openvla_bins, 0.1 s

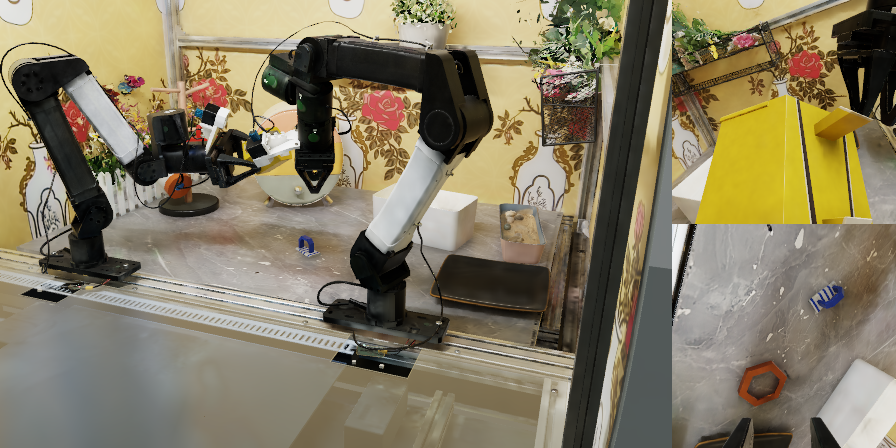R -38 -78 1132, -3 73 69, -3 -69 73, 34. L -151 -130 1239, 98 0 -21, -16 63 -76, 68. Camera 528, 0 -94 -34

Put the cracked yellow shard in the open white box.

116 115 127 137 122 125 88 128 128 128 128 128 128 156
